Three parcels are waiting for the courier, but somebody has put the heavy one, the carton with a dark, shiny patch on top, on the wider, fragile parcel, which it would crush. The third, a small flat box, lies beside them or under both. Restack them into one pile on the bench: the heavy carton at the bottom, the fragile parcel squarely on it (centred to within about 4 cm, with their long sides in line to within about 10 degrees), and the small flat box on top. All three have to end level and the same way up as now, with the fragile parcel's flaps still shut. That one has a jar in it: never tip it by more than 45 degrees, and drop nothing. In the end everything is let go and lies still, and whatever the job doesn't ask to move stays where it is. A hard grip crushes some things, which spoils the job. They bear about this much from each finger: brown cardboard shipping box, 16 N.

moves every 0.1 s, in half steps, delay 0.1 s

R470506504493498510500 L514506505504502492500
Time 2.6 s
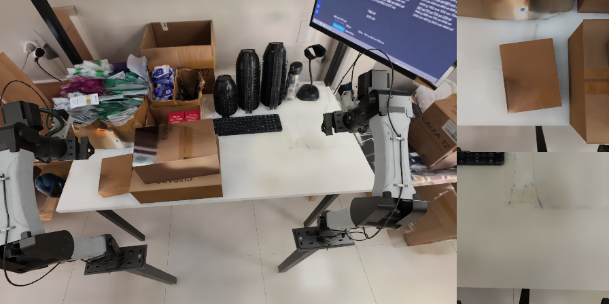C557 R581655374496591542599500510092 L374655353490587548600507507092

R440512507487496519500 L528510509507502484500
R429512510485496523500 L538512510509502478500
R419502514486498529500 L548506509513504475500
R411494515488498531500 L554502509515504473500
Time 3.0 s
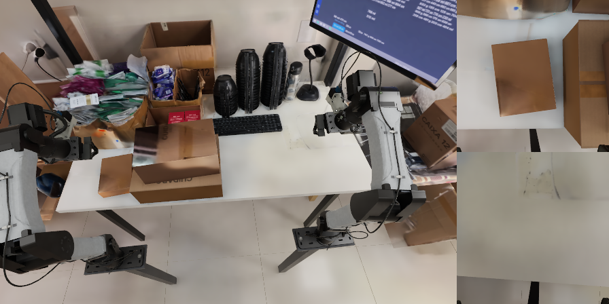C557 R572660374488594531599509513092 L376659355496587549600500507092

R413490515488498531500 L552500507515506473500
R409492513486500533500 L554500507513506473500
R407492513484500533500 L554502509514506471500
R407490511484500533500 L554500507514506471500
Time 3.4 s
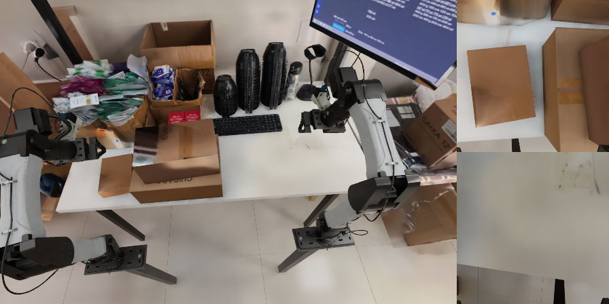C557 R559662376475594521596523514092 L382661357507584554599489505092

R405490509482500533500 L554500505514506471500
R401490509482500533500 L554498505514506471500
R401490509482500533500 L554496505512506471500
R400488507480500533500 L552496505512508471500
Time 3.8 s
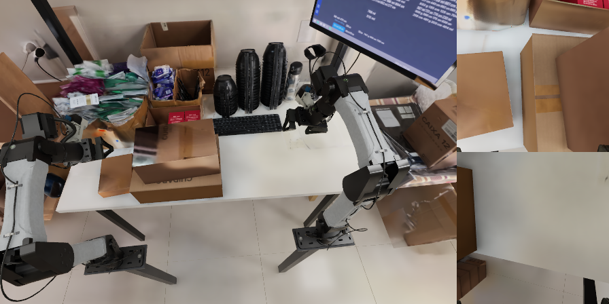C557 R546663377464593511593535513092 L388662359516581557598478504092

R399488509480500533500 L552496505512508469500
R397486509480500533500 L552498503512508469500
R398486507478500533500 L552496501512508469500
R396484506478500533500 L554494499512510471500
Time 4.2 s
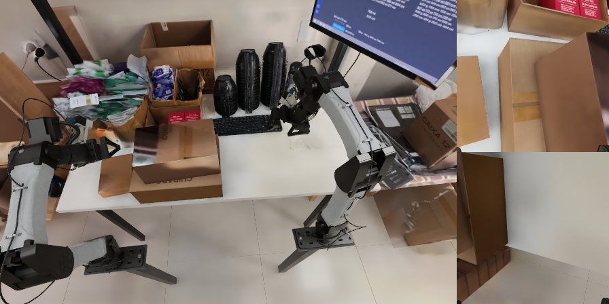C557 R530665377451587498587549508092 L394664361528574561593464501092

R396484506478500533500 L552494499510510470500
R396484506478500533500 L550494497510510470500
R396484504476500533500 L548494497510510468500
R398482503476498533500 L548492495510510468500
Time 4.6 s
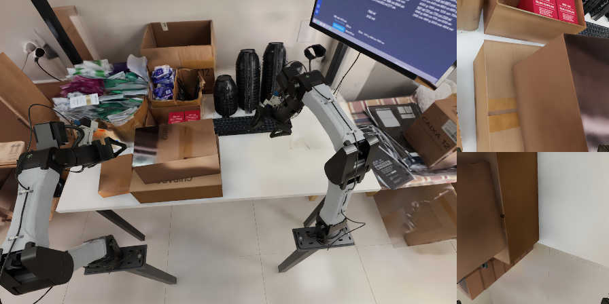C557 R515666378441580487580560502092 L400666362538567563588453496092

R398482501474498533500 L550492495510512468500
R396482500474498533500 L550490493508512468500
R398480501474498531500 L548492493508512470500
R398482499472496531500 L547492490508512470500
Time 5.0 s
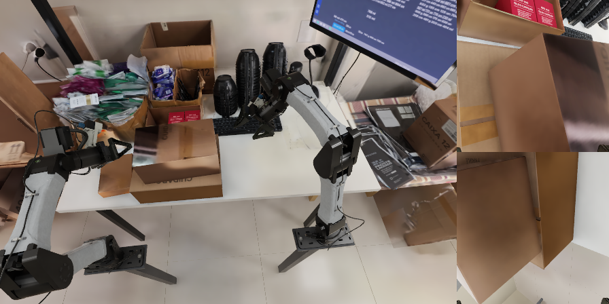C557 R502667379433571478573568496092 L405666363547560565583444492092

R402482499472496531500 L545492488506512470500
R410484495472496529500 L541490488506512470500
R434482494479496523500 L533488488503512476500
R446482493481496521500 L531490486503512480500
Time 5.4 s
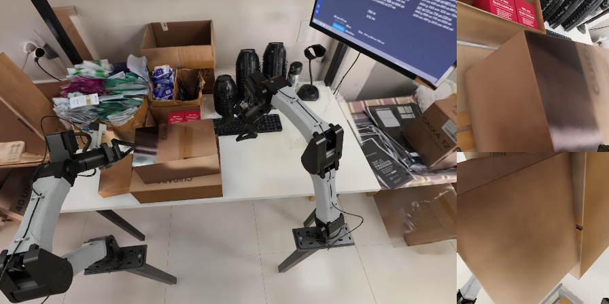C557 R487669379426559467565575487092 L410667364556552565574434488092

R452482495485496519500 L527490487505512482500
R452486495485494517500 L527492489505510484500
R456490494487494515500 L525490489505510484500
R462490496489496513500 L521488489505510486500
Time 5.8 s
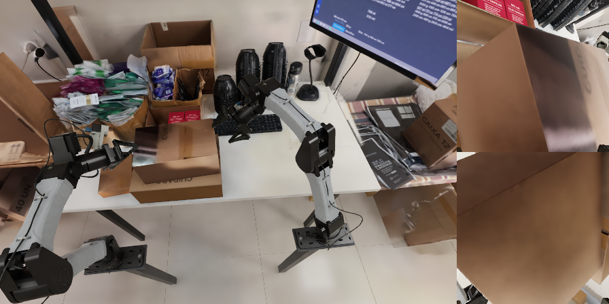C557 R482669379424553463562577483092 L411667364560548564570430486092

R468488496491496514500 L519490487505508488500
R472486497491496514500 L519490489505508490500
R470488496491496514500 L517490489505508490500
R470488496493496512500 L519490489505508490500
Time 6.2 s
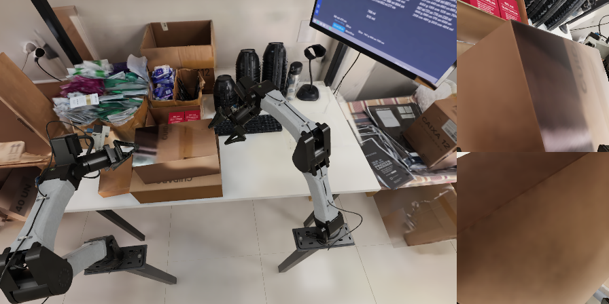C557 R479670379423549460560578480092 L413668364563545563567427485092

R474486497493496512500 L517490489504508492500
R480484499495496510500 L515490489504508492500
R484482499497498510500 L513486489504508494500
R488482499500498508500 L513488489504506496500
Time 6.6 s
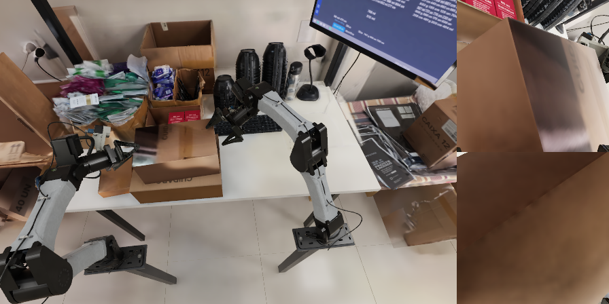C557 R477671379422547458558578478092 L414668364565543563565426484092

R488484497500498508500 L511488489504506496500
R490484495500498508500 L511488491504506496500
R490486497500498506500 L511490491504506496500
R494490498 L506494494
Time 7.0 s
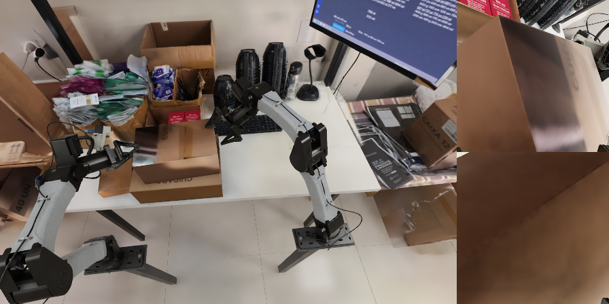C557 R476669378421545458557580478092 L414667363566542562564425482092

R496492500 L504498496
hold
hold
R500504500
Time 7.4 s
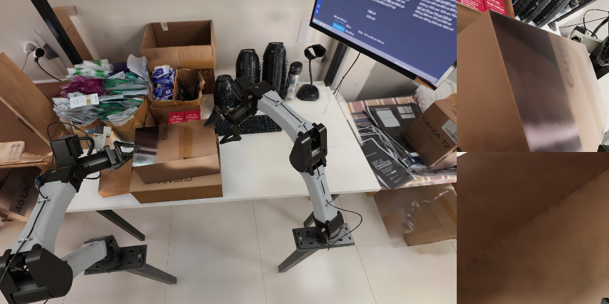C557 R475668378420544458555581479092 L415666363568540562563425481092

R500504500
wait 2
R496490496 L510492503
R491478489 L520486505500502500500
R483480489498496502500 L524486503504508502500
R476486491492494502500 L520488505508512502500
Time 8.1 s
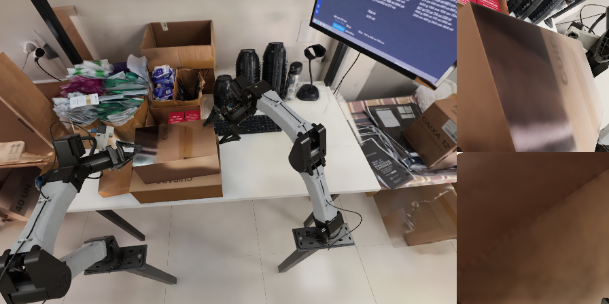C557 R474666377421543457556580478092 L418666362570540559562424479092

R477490487488494507500 L524484495512518499500
R477486483483494511500 L537478484516526495500
R478466469481492517500 L550466471521536491500
R474448457479486527500 L562456457525544485500
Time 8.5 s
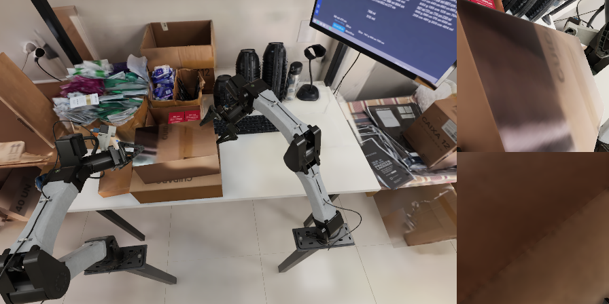C557 R472665377421542455556579475092 L420666362571539559562426474092

R476438455474486529500 L563450453529544486500
R480428453472486531500 L565446449531546486500
R484428453469488524500 L569444444529546488500
R491430451467488518500 L575444440527548485500
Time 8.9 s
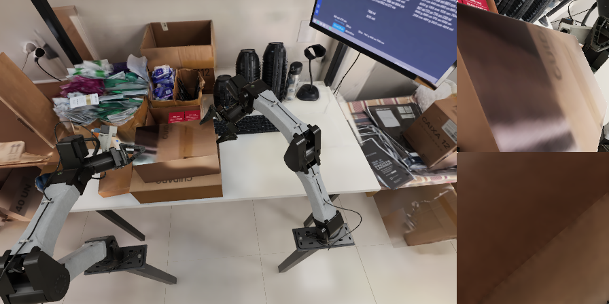C557 R472665378420538454555576467093 L420666362571536561564430468093

R497430448467490516500 L581444438525550485500
R501430448469492516500 L584442436521550485500
R503430448475492521500 L585440440517548485500
R509432446481492521500 L589438443513552483500
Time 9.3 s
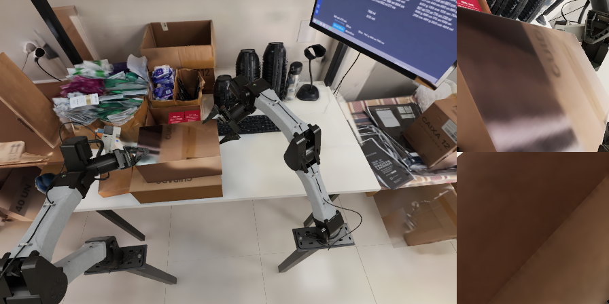C557 R475666378420536452558568455093 L424666361571536560565433463093

R511432443491490524500 L589438441509552482500
R511432441499490524500 L589436441505552480500
R511432441501490526500 L591434441501552480500
R513432443505490526500 L591434441499552480500
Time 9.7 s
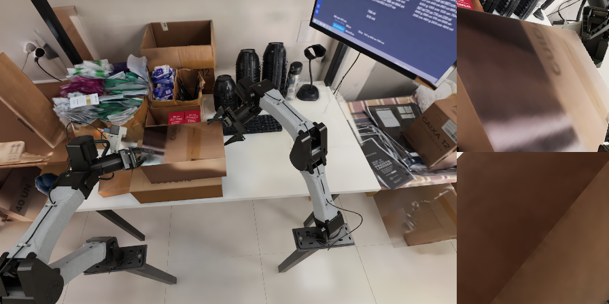C557 R479666377419535453558565450093 L428666360572537558565434461093

R513432443505490526500 L591432443497552480500
R513432443507490526500 L591432443497552478500
R513434445507490524500 L591432443499552478500
R513434445505490524500 L591432443499552478500
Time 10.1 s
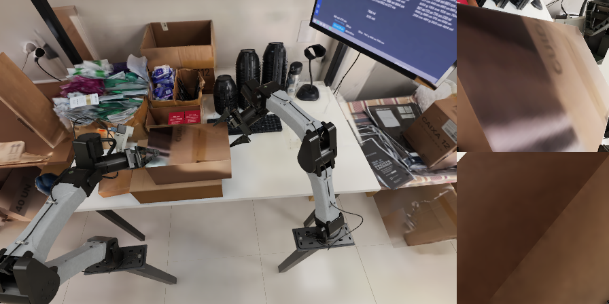C557 R485666375419537455557565450093 L434666359574541553564433462093

R513436445505490526500 L591432441499552478500
R513436445505490526500 L591430441499552478500
R513436445507488526500 L591430439499552476500
R511436447509488526500 L591430439499550476500
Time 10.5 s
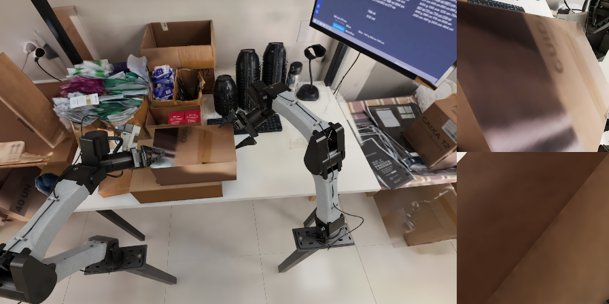C557 R489666373419538456557565450093 L438666358575544549564433462093

R513436447510488529500 L591430439499550476500
R513436447512488531500 L591430439497550476500
R513438447514486533500 L591428439495550476500
R511438445516486533500 L591428439495550476500
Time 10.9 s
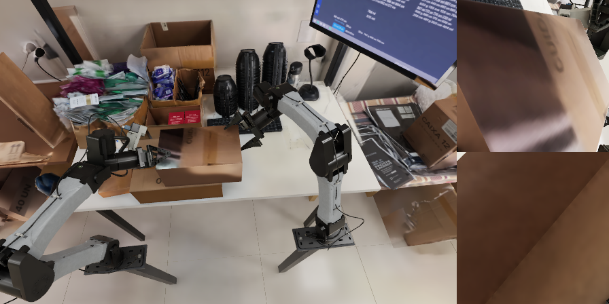C557 R495666371419540458558567453093 L443666357577546545563432463093

R509436446518486535500 L589426441495550476500
R507436446518486535500 L587426443495548476500
R501436450516484535500 L579426446497546476500
R494436454514484535500 L571426450499542476500
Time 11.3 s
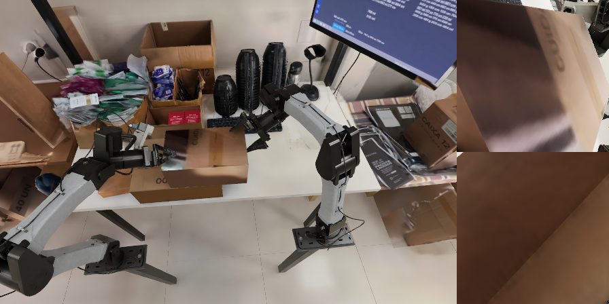C557 R499665368419542459557571459093 L448666356578548541562430465093

R486450461512486531500 L560434455499538478500
R482460469511486525500 L552444461497534482500
R491474474509490517500 L542456468495526486500
R499488480510492509500 L534466472495520488500
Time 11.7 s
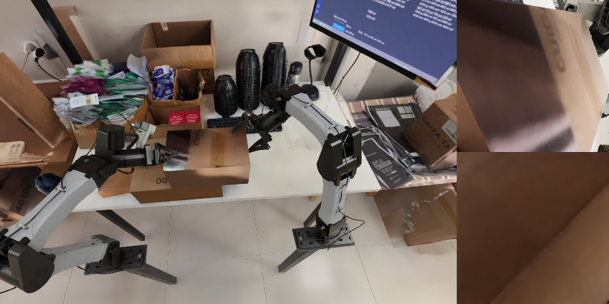C557 R500665368419543459558573462093 L448666356577550539562429467093

R501492480510492507500 L531470474495518488500
R511496485508496504500 L521472479497514490500
R517498489508500502500 L515474483497512490500
R523502491508502500500 L509476484496510492500
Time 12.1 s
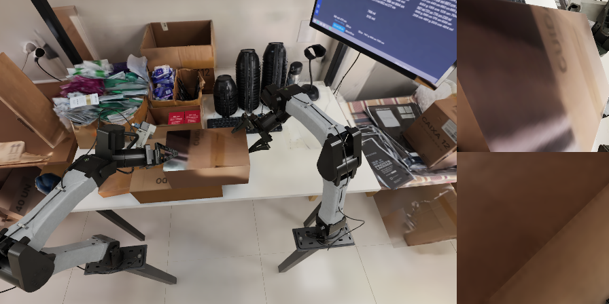C557 R500666367420543459558573464093 L448666356577550539563429468093

R524498493508502498500 L505476486496506492500
R526496495510504499500 L501478490498504494500
R528496497512504497500 L496480494498502494500
R532496498512506497500 L492480498500500494500
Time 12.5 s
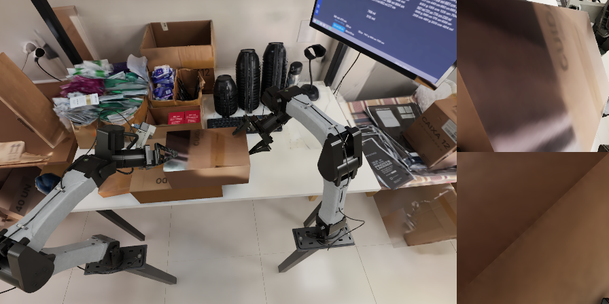C557 R501668367420543459558572462093 L448666356577551539563429469093

R530496500512504497500 L490482499500500496500
R524494497510504497500 L492484500
R520494495510502499500 L494484500
R518492493510502499500 L494484502
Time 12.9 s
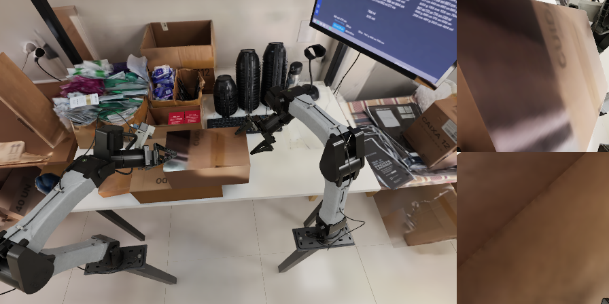C557 R503668368420545460559572462093 L448666355577551538562428469093

R516492493510502499500 L494484504
R516490493510502501500 L494486504
R516490493510502501500 L494486504
R512490495508500500500 L494486506
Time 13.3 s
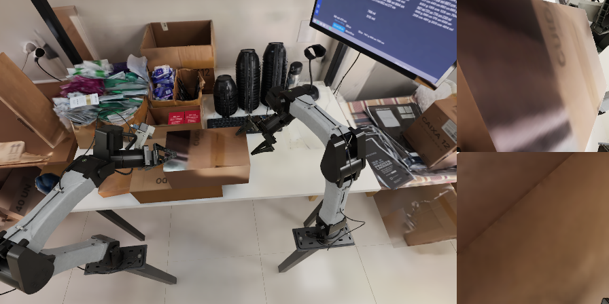C557 R504668367420546461559572463093 L448666355578550537562427469093

R508496498 L496486506
L498486506
L498490504
L498496504
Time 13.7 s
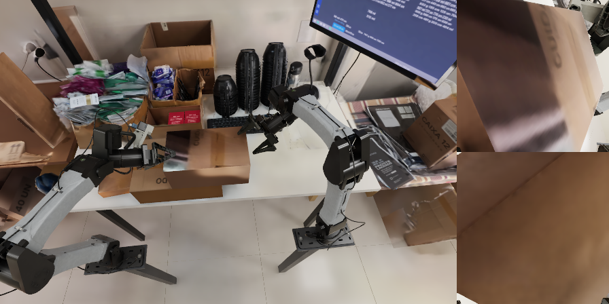C557 R505667367420547463559573466093 L447664355578550538561427469093

hold
hold
hold
hold
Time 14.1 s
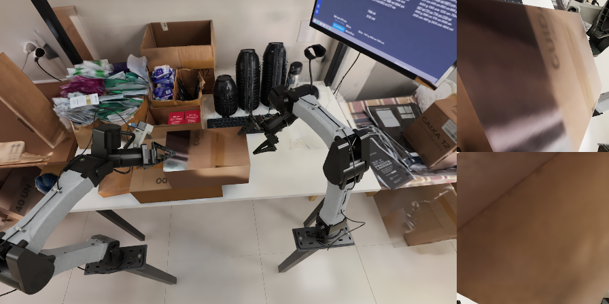C557 R505667367420547463559573466093 L447664355578549538561427468093

R484504505 L499504510500496500500
R468506508500496500500 L497506518500492500500
R462504506498490504500 L507506516496498498500
R458500504497484510500 L515508511488504495500
R456490500497480522500 L528502499483514489500
R454474498500480534500 L539492488479520483500
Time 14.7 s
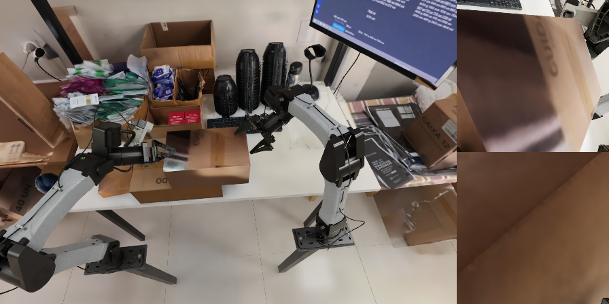C557 R501667367421545458559574468093 L447663357578549539561427469093

R458460496500482540500 L546476472481528479500
R462448492498486544500 L550464461483534475500
R472440491500490544500 L554458461489534475500
R483432489502494542500 L558452463493534476500
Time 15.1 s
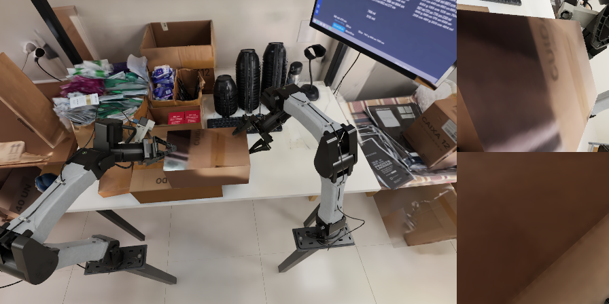C557 R501666366421540454556578471093 L448663358580549535559424473093

R489434489500498538500 L566450461495534478500
R492434492502500534500 L572452458499534480500
R497434490500500536500 L578456456497536484500
R499430486500502536500 L582462456497536486500
